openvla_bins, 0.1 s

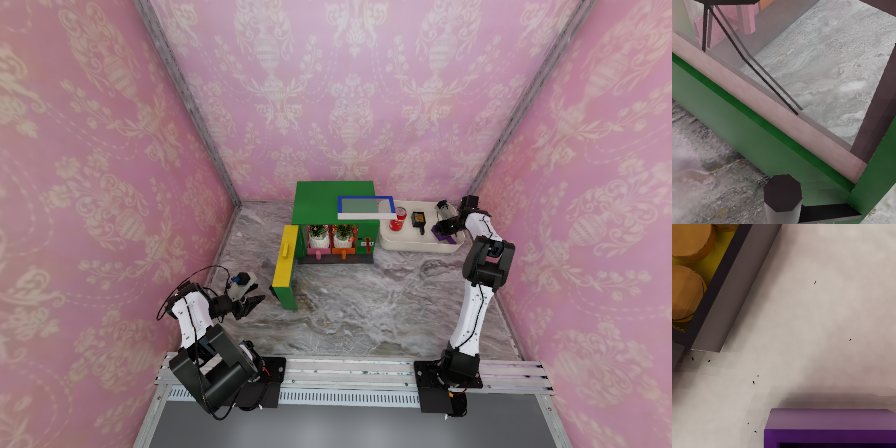R 471 22 1064, -20 17 97, 93 -27 24, 29. L -257 226 768, 67 -11 73, 63 60 -49, 47. Camera 889, 0 -63 -78

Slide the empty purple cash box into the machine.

128 128 128 128 128 128 76 128 128 128 128 128 128 131
